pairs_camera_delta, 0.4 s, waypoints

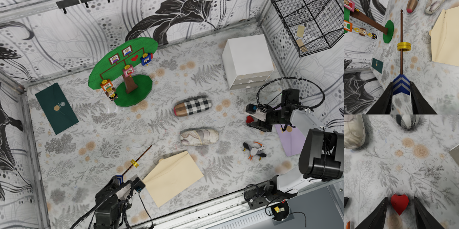R 337 19 1136, -59 7 81, 27 -92 28, 52. L -182 228 893, -2 -47 88, 59 71 39, 31. Camera 1112, 0 -28 -96

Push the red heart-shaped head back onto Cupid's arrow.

R: position x=-1 y=+2 z=+0 rotation rx=-0.2 ry=-0.4 rz=+0.1 grip=+1 | L: position x=+0 y=+0 z=+0 grip=-31
